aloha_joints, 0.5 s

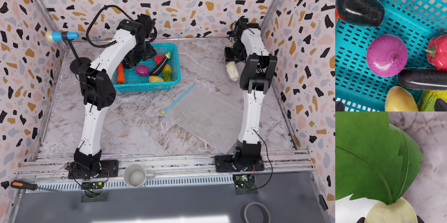R joints -6 145 134 -71 0 -6, 523 -361 45, 16 -1 -99, 1 -100 1, 41. L joints -28 134 136 -77 -10 -55, 464 100 138, 30 3 -95, 47 -88 12, 88. Camera -187 8 842, 47 -2 -88, -4 -100 0
[-0.488, 2.337, 2.370, -1.342, -0.173, -0.952, 0.99, -0.110, 2.524, 2.345, -1.238, -0.002, -0.108, 0.45]

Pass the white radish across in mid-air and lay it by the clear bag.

[-0.486, 2.337, 2.370, -1.349, -0.180, -0.953, 1.00, -0.120, 2.517, 2.289, -1.257, -0.007, -0.118, 0.33]
